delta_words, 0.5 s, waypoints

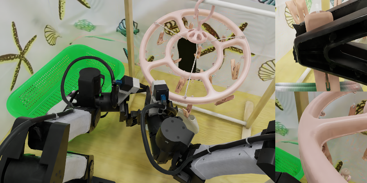R 45 547 454, -13 -9 99, 99 2 14, 13. L 42 607 458, 99 9 8, 7 11 -99, 84. Camera 780, 1 77 63, 100 -1 0

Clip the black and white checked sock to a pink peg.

R right 1 open 28 L down 1 tipaway 0 close 6
